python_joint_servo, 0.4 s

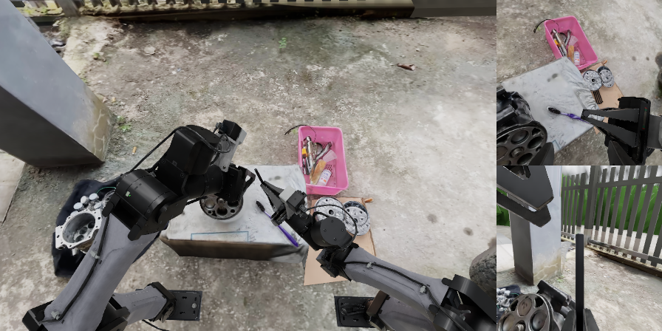R joints 50 83 36 57 2 -7, 285 19 522, 67 72 16, 72 -69 10, 7. L joints -35 84 108 -69 12 -16, 280 75 606, 45 -55 -70, -49 -81 32, 47. Camera 50 47 1106, 45 3 -89, 3 -100 -2
right.servo_j([0.865, 1.440, 0.622, 0.988, 0.041, -0.124])
right.gripper.move(0.007)
left.servo_j([-0.611, 1.467, 1.888, -1.205, 0.209, -0.276])
left.gripper.move(0.047)

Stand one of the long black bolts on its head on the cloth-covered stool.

right.servo_j([0.863, 1.436, 0.621, 0.984, 0.036, -0.132])
right.gripper.move(0.000)
left.servo_j([-0.632, 1.516, 1.902, -1.192, 0.209, -0.281])
left.gripper.move(0.045)
